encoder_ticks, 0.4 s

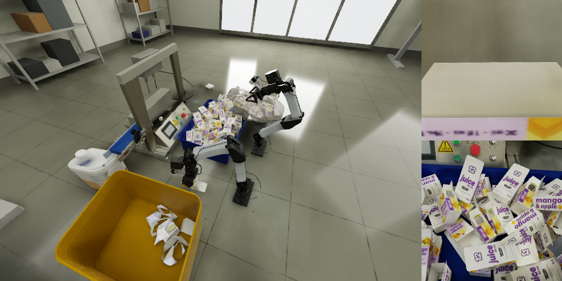R joints -9 51 107 -89 -6 -10, 143 -224 440, 85 -2 -53, 2 -100 7, 95. L joints 24 100 79 -66 0 13, 302 351 110, 4 1 -100, 18 -98 -1, 66. Camera -44 810 1017, 30 -65 -70, -91 -42 0
1945,2625,3268,1036,1976,1940,95,2317,3190,2947,1296,2054,2194,66

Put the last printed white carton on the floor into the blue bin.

1945,2625,3268,1036,1976,1940,95,2199,3040,3025,1162,2055,2125,64
